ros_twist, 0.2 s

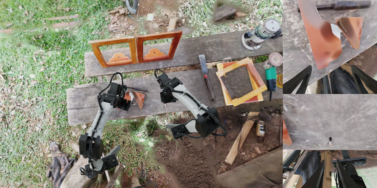R 218 -248 101, -20 6 -98, -27 -96 0, 28. L 316 26 70, -10 -26 -96, -65 -71 26, 94. Camera 154 -36 1093, 17 -7 -98, -38 -92 0

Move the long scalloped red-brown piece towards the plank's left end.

right_twist: {linear: {x: 0.000, y: 0.000, z: 0.000}, angular: {x: 0.00, y: 0.00, z: 0.00}}
right_gripper: {position: 0.029}
left_twist: {linear: {x: -0.008, y: -0.018, z: -0.043}, angular: {x: 0.15, y: -0.24, z: 0.03}}
left_gripper: {position: 0.094}
